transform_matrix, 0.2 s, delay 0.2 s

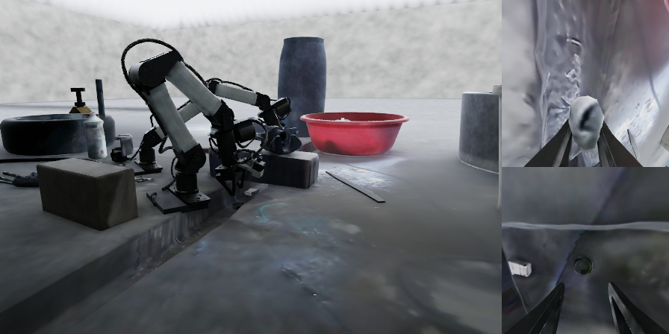R 169 -227 73, 19 -4 -98, -80 -58 -14, 59. L 569 46 121, 39 -22 -89, 60 -67 43, 30. Camera -331 -1163 394, 50 84 -23, 86 -51 -1
right matrix: 0.567 -0.800 0.194 0.169 -0.811 -0.584 -0.039 -0.227 0.144 -0.135 -0.980 0.073; gripper: 0.059
left matrix: 0.694 0.605 0.390 0.569 0.708 -0.672 -0.217 0.046 0.131 0.427 -0.895 0.121; gripper: 0.030

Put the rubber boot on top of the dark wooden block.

right matrix: 0.574 -0.795 0.199 0.176 -0.807 -0.589 -0.026 -0.220 0.138 -0.145 -0.980 0.046
left matrix: 0.695 0.604 0.391 0.569 0.707 -0.672 -0.219 0.046 0.130 0.429 -0.894 0.121; gripper: 0.000
